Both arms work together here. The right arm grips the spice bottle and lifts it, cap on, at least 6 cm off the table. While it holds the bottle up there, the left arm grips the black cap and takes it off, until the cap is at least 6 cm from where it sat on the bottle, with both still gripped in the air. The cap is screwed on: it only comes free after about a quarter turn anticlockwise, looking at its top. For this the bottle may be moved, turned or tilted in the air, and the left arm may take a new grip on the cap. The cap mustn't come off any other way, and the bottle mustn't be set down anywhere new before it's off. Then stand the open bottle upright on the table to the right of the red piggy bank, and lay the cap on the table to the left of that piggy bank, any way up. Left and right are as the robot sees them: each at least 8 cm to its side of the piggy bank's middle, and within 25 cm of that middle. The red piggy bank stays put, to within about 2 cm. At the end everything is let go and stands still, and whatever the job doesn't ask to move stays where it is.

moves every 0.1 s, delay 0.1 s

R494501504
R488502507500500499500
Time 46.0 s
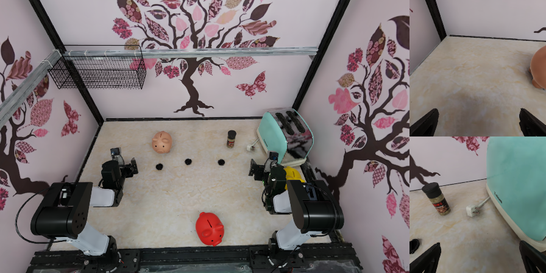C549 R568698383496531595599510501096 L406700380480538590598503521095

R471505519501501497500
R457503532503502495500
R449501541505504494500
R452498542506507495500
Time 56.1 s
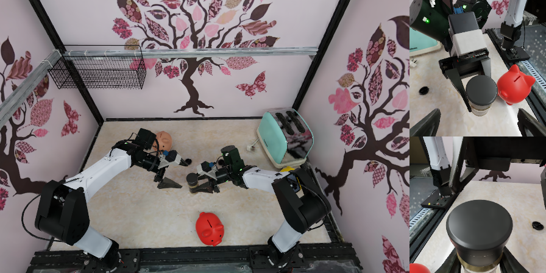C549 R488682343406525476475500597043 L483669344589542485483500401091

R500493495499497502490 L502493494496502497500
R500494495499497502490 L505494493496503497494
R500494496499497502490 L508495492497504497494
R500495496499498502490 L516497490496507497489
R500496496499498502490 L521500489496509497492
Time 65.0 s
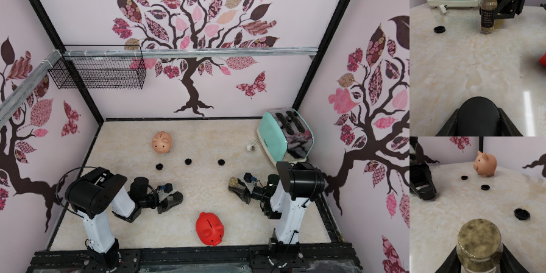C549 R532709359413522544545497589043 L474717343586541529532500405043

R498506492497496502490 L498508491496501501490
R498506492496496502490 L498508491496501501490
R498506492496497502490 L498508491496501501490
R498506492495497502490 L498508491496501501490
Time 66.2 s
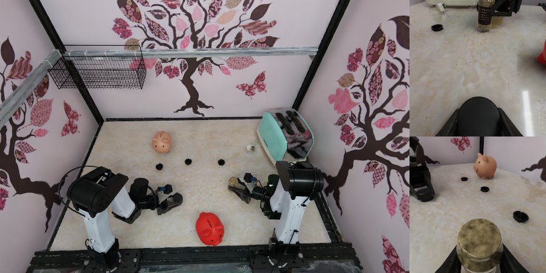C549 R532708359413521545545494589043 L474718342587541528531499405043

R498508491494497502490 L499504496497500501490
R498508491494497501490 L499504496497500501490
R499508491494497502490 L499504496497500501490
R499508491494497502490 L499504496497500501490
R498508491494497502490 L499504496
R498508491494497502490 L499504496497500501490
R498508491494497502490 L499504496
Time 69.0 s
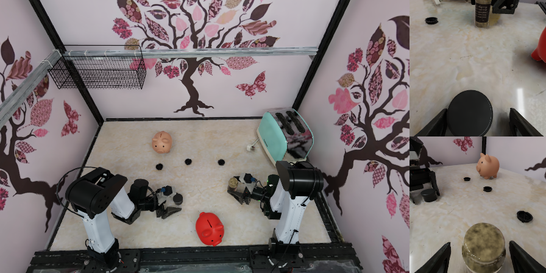C549 R532707359412521543543495590072 L473720339586544525530494405072

R510485491495499501500 L490475503503499499500
R512481486493498501500 L486466502504500499500
R514483482491498501500 L485463500504501499500
R513486479488497501500 L486467496
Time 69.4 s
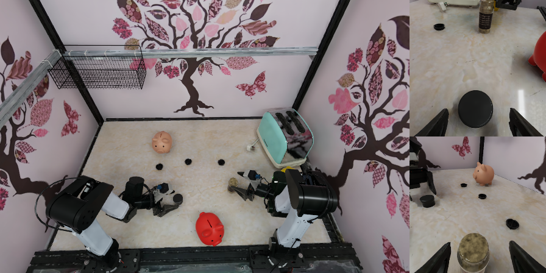C549 R537696358413519546545488589072 L469709340586542529533497406072

R512492479486497502500 L491480495
R511494480485496503500 L495486498
R506500481486496504500 L499491501
R502504482487496504500 L501491505503501499500
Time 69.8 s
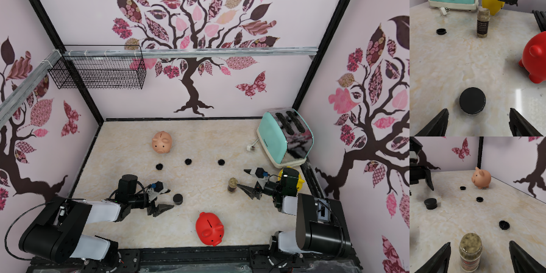C549 R541691356413521545544490589072 L466708336586545525532492406072

R498507484488496504500 L502488508506501499500
R498505488491497504500 L502486510507501498500
R498501492493498503500 L503486511508501498500
R498500493495498503500 L503485512508501498500
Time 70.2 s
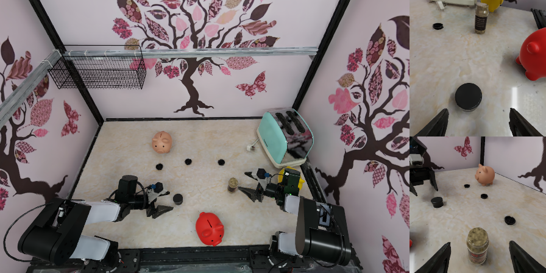C549 R541692354413523543543495590072 L466708336586546524532491406072

R499500494495498503500 L503485512508501498500
R499500495496498503500 L503485512508501498500
R499500495496498503500 L503485512509501498500
R499500495496499503500 L503484513509501497500
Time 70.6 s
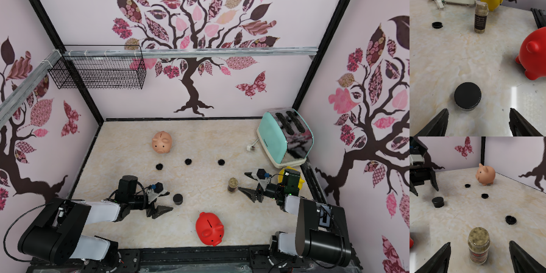C549 R541692354412523543543495590072 L466709335585546524532490406072

R499500495495499503500 L503484513509501497500
R499500496496499503500 L503484513509501497500
R499500495495499503500 L503484513509501498500
R499500495495499503500 L503484513509501498500
R499500495495499503500 L503486512508500498500
R499500495495499503500 L502488510507500498500
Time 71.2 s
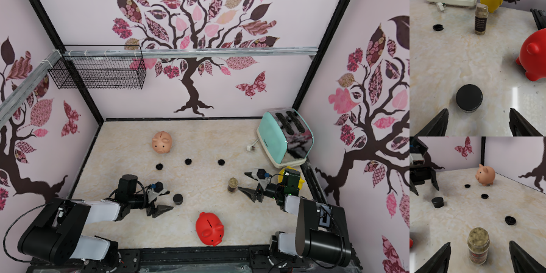C549 R541692354413523543543495590072 L466708336586545524531492405072

R499501495495499503500 L502488509507500498500
R499501495495499503500 L502489509507500498500
R499501495495499503500 L502489509506500498500
R499501495495499503500 L502489509506500498500
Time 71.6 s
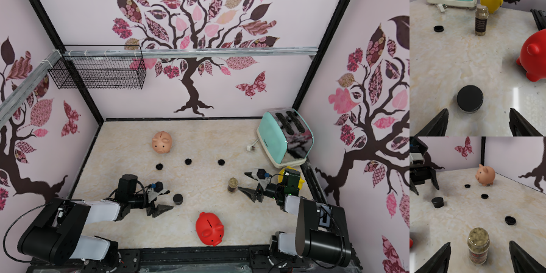C549 R541692354413523543543495590072 L466707336586545525531493405072

R499501495495499503500 L502490508506500498500
R499501495495499503500 L502490508506500498500
R499500496496499502500 L502490508506500498500
R499500498497499501500 L502490508505500498500
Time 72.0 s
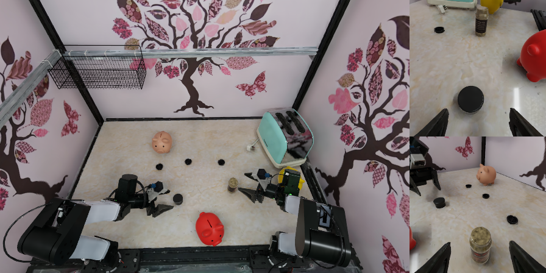C549 R541693353412523541542500591072 L466707337586544525531494405072

L502490508505500498500
L501492507504500499500
L501492506504500499500
L501492506504500499500
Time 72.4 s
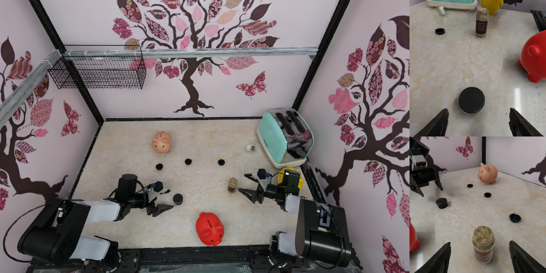C549 R541693353412523541542502591072 L467707337586544525531494405072

R500498501 L501492506504500499500
L501492506504500499500
L501493506504500499500
L501493506504500499500
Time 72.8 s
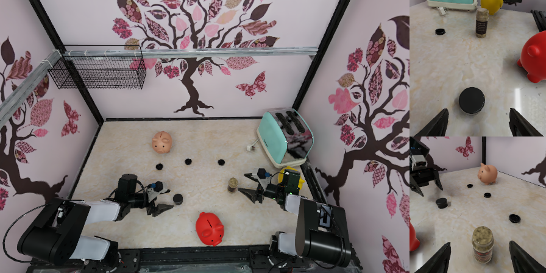C549 R541692353412523541542501591072 L467707337586544526531495405072

L501493506503500499500
L501493506503500499500
L501493506503500499500
L501494505503500499500
L501494505503500499500
L501495504
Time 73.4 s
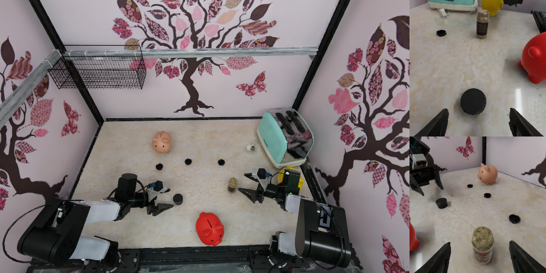C549 R541692353412523541542500591072 L467706338586544526531495405072

done
